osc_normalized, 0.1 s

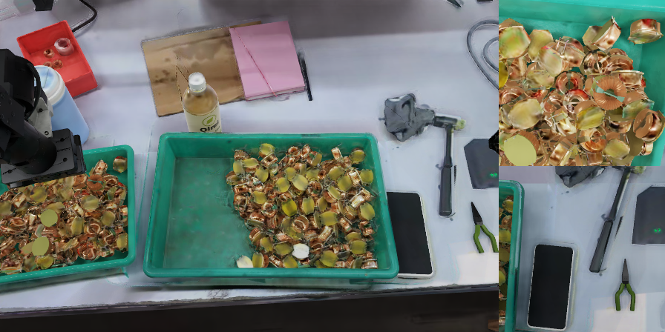R 274 -345 311, 46 2 -89, 0 -100 -2, 93. L 343 326 169, 22 4 -97, 19 -98 0, 66. Camera 24 35 753, 47 -3 -88, -6 -100 0

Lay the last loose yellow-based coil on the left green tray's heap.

[0.000, 0.000, 0.000, 0.000, 0.000, 0.000, -1.00, -0.033, 0.018, 0.030, 0.000, 0.000, 0.000, -0.50]
